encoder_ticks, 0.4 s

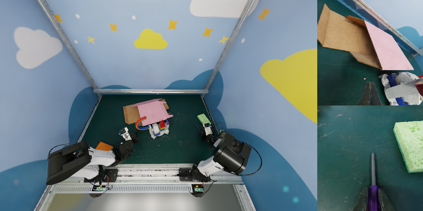R joints -44 95 28 12 -45 -45, 300 -432 18, 78 22 -58, 27 -96 -1, 14. L joints -58 88 13 52 -45 -54, 268 104 86, 95 -18 -27, 1 -80 59, 0. Camera -52 -56 800, 63 -2 -78, -1 -100 2
1553,3131,2366,2180,1534,1534,14,1386,3046,2201,2641,1542,1434,0

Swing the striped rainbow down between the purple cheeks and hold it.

1553,3131,2366,2180,1534,1534,5,1390,2984,2225,2601,1583,1467,0
